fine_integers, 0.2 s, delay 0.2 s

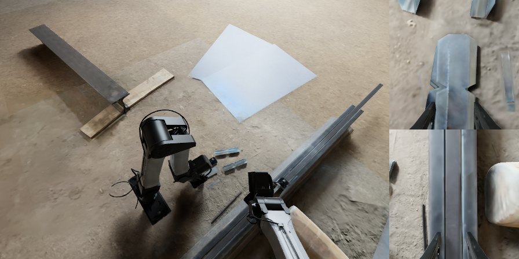R 327 20 143, 45 2 -89, 5 -100 1, 33. L 241 284 7, 44 6 -89, -9 -99 -11, 48. Camera 12 16 902, 34 46 -82, 81 -59 0
32700,1977,14340,-30535,-832,-7198,3266,24071,28367,749,-29689,1722,-6888,4809

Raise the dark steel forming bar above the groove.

31979,1352,11757,-30969,-951,-6620,2570,23910,28054,557,-29915,1790,-6749,4300
